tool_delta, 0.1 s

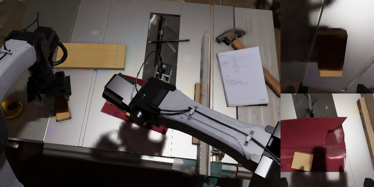R 47 701 271, 19 89 42, 94 -3 -34, 92. L -262 775 319, 2 98 -18, 98 3 22, 77. Camera 849, 0 92 40, 100 0 0

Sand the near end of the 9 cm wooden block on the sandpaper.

R478444510498504512500 L499506502498499499499
